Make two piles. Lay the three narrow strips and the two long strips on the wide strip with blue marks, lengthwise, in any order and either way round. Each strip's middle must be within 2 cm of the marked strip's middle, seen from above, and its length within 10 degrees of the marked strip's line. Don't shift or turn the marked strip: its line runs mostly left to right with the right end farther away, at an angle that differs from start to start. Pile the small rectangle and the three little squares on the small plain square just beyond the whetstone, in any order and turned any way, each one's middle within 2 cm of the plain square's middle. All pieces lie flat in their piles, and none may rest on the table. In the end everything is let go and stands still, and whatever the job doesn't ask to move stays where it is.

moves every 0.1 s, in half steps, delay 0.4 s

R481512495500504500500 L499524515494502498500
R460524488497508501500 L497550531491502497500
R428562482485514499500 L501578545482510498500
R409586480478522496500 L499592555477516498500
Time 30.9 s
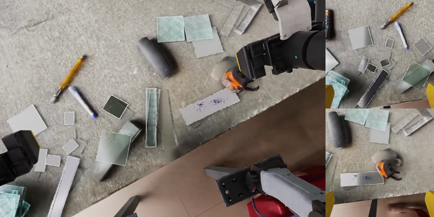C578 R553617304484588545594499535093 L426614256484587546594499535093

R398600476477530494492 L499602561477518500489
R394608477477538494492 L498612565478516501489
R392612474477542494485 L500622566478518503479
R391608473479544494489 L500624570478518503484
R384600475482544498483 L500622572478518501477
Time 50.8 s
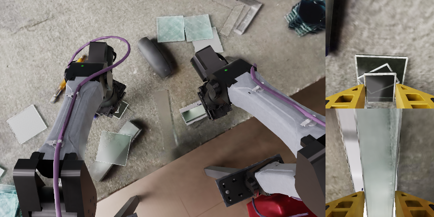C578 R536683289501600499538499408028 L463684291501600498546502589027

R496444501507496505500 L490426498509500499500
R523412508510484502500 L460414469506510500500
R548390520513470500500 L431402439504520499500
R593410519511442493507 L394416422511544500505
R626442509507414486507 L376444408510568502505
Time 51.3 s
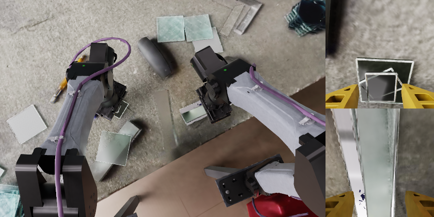C578 R536684289502600497538497408050 L463686291500600496546504589041

R638454524516394478511 L370470400508588503506
R634450548527380478508 L370480406508600503500
R632448552530372477510 L372478412511606504505
R633446554528368474506 L373476416513610505500
R628454557525364477500 L383476424512612507500
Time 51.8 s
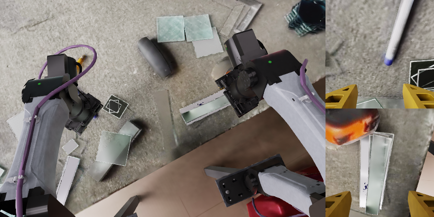C578 R551667292499600507556506417059 L445676278501600497561502579044

R624462562524360481500 L393480432512614509500
R603470550517376487500 L423512449509598505500
R584480539511392493500 L446544461504580501500
R559482532508420496500 L472548484504554501500
R534484529509446499500 L484546498503534503500
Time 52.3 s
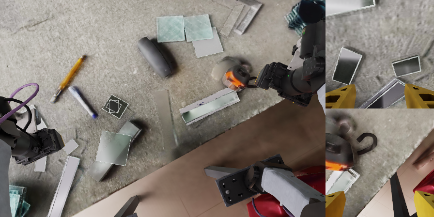C578 R579659296503598518593504463070 L419677257503600497593499536047

R513484530511466500500 L492520510507518505500
R502488529511478498500 L493494512508508507500
R499490527511486500500 L493486512506504506500
R499492527511490500500 L497486509506502506500
R499492527511490500500 L495486509504500506500
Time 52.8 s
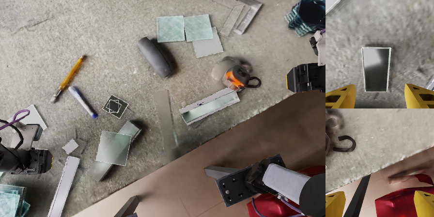C578 R595656299498598520600501507070 L411684250503600496600496499047

R499492525511492500500 L493486508504500506500
R501492526511492500500 L493486508504500506500
R501492526511492500500 L495486509505500504500
R499492525511492500500 L495486509507500505500
R499492525511492500500 L495486509507500505500
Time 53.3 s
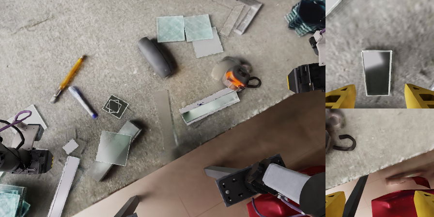C578 R595656300498598521599500511070 L411685250503600496600497497047

R501492526511492500500 L495486509507500505500
R499492525511492500500 L495486509507500505500
R499492525511492500500 L495486509507500505500
R501492526511494500500 L495486509505500504500
R501492526510494502500 L497486508505500504500
R501492526510494502500 L497508508505502504507
R499492525511494500500 L497530508505502504507
R501492526509494499500 L498538506503502503505
R501492526509494499500 L499536504
R501492526509494499500 L499530504
R501492526509494499500 L499528504
R501492526509494499500 L502530501500502500500
